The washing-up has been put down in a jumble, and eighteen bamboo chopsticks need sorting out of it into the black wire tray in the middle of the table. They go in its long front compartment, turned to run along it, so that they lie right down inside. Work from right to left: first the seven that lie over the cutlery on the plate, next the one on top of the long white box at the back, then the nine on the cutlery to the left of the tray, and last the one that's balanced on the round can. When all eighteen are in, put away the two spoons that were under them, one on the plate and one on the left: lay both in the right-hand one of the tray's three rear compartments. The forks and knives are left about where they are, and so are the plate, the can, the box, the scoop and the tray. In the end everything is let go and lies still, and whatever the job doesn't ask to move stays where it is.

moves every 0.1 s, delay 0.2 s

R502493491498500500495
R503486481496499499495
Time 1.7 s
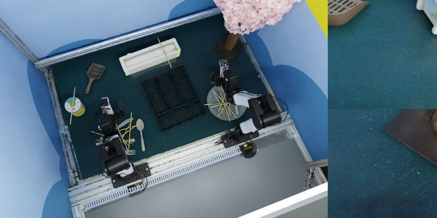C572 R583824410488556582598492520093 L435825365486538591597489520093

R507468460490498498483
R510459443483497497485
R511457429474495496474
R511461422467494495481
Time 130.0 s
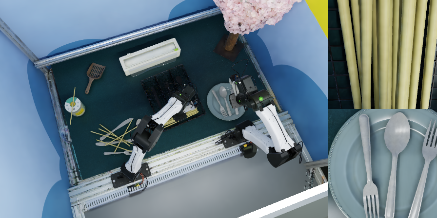C572 R589793359486593534594502535022 L522838348498600503541503409015

L497455499501499499500
L494433499502498498500
L474431489503497496500
L454438478503496496500
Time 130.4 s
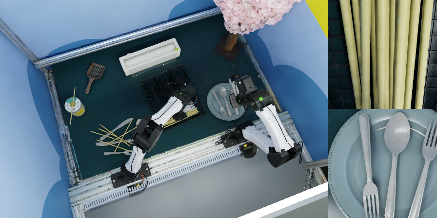C572 R589793359486593534594502535022 L522833348497600502541502409015

L430459466502495496500
L422477461501495496500
L423488460501496495500
L428490465503497494500
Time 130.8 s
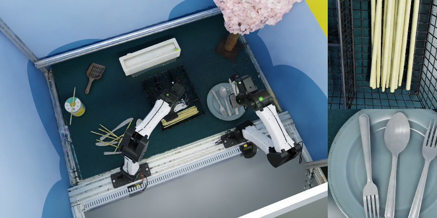C572 R589793359486593534594502535022 L506817341500600506547505412015

L431490468504499493500
L432490469504501493500
L447492474503503494500
L463494478502506495500
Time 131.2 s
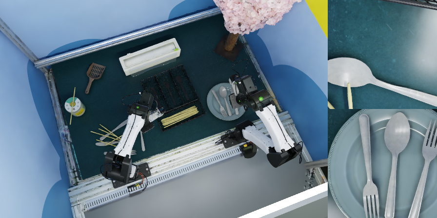C572 R589793359486593534594502535022 L479815328502600507557504418015

L486496487500508496500
L499497493500508496500
L504497497500506496500
L504497498501504497500
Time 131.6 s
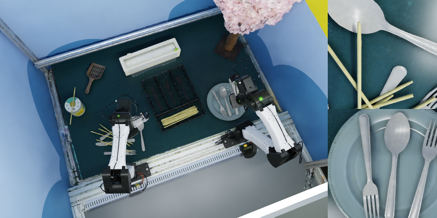C572 R589793359486593534594502535022 L465813322504600509558505419015

L504497498501503497500
L504497498501502497500
L503497498501501497500
L502498499
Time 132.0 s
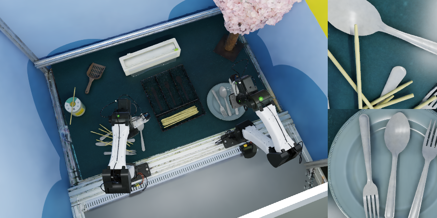C572 R589793359486593534594502535022 L465813322505599508555504416015

L502499499
L501500500
hold
hold
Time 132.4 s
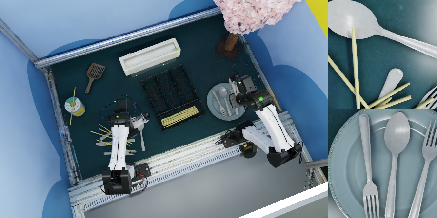C572 R589793359486593534594502535022 L466813322508599509554504416015

hold
L497510504499500501500
L493520507
L486541516498500503500
L481558526499501504500
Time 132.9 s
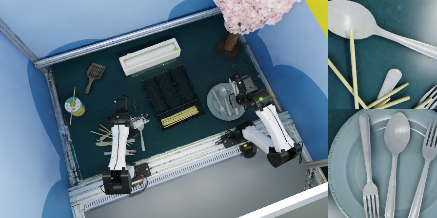C572 R589793359486593534594502535022 L466814321508599508554502416015

L485557526501501504500
L489546524505502504500
L493523521507502504500
L494510518507501503500
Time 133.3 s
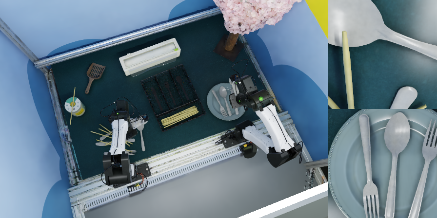C572 R589793359486593534594502535022 L463831323508600501555497416015

L495504514504500503500
L495504508502500503500
L495504505
L495504504
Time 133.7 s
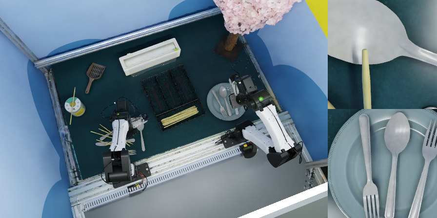C572 R589793359486593534594502535022 L462834327507600506554501416015

L496503503
L497502502
hold
hold
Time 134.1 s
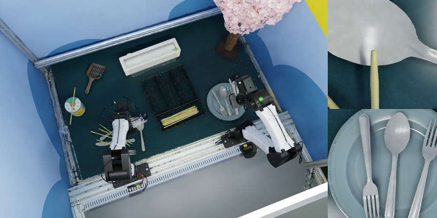C572 R589793359486593534594502535022 L461835327505600506554502416015

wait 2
L501504500
L501509501
L502512501
L502514500
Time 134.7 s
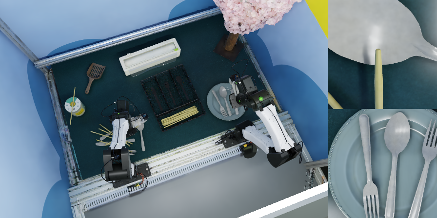C572 R589793359486593534594502535022 L461835328504600506554503416015

L502512500
L502510501
L502507501
L502504501
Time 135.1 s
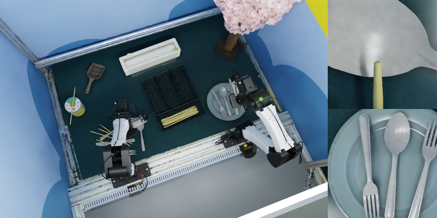C572 R589793359486593534594502535022 L461839328504600506554502416015

L502502500500500500485
L502502499500500500485
L502502498
L501502498
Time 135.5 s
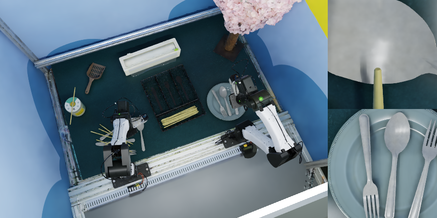C572 R589793359486593534594502535022 L461840329504600507554503416004

L501501498
L502501498
L502490498
L502480498
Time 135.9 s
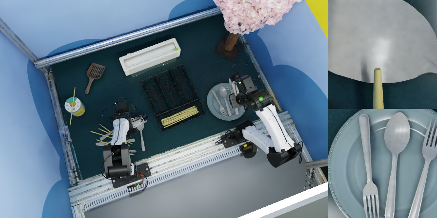C572 R589793359486593534594502535022 L461840328504600507554504416003

L502454499
L502429503
L501428504
L502442495
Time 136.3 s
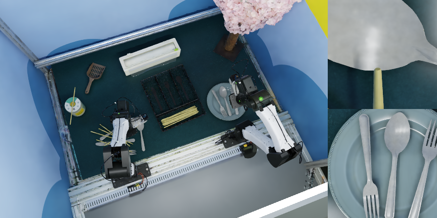C572 R589793359486593534594502535022 L461835328504600506554503416003

L503469485495500499498
L502484485494500499498
L502489491497500499498
L502489497
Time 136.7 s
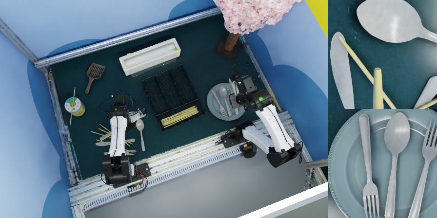C572 R589793359486593534594502535022 L461819330503600508554505416003

L501489501
L501489502
L501491503
L501494501
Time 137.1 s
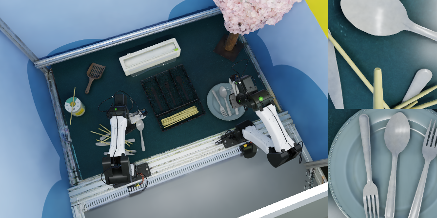C572 R589793359486593534594502535022 L461819328504600505554502416003

L501497500
L501498500
hold
hold
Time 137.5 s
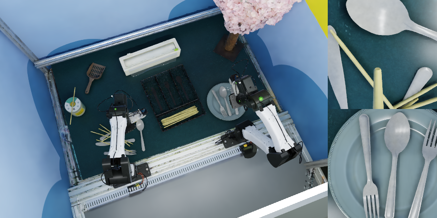C572 R589793359486593534594502535022 L461817329504600506554503416003

hold
L511500504
L522500508
L547500515500502501498
L564501522
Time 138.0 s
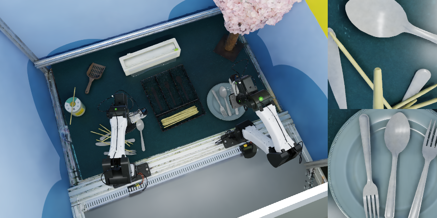C572 R589793359486593534594502535022 L463816329504600507553503415003

L575504526498500502498
L576506527497498504498
L575506528498497505498
L574506528498497505498
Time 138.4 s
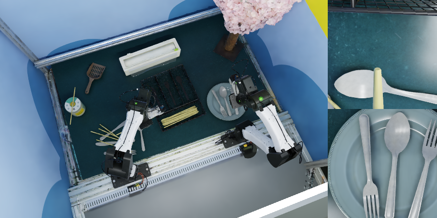C572 R589793359486593534594502535022 L482815334506600506546503411003

L573506526498497506498
L571507525498498506498
L571509523498498507498
L569511521497499507498
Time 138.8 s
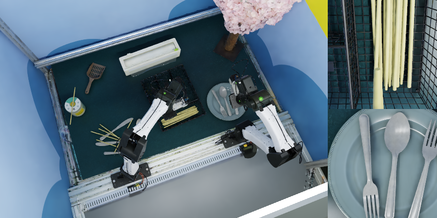C572 R589793359486593534594502535022 L514814346506600506542503409003

L553527515497498508498
L536542508496498508498
L510558500495497509498
L500564500497497508498
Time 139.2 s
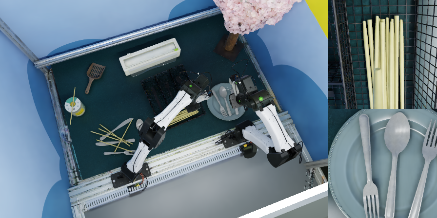C572 R589793359486593534594502535022 L540816354507600507540503408003

L496557501500498506498
L499548504502499503498
L502532507503500502498
L502521507503500501498
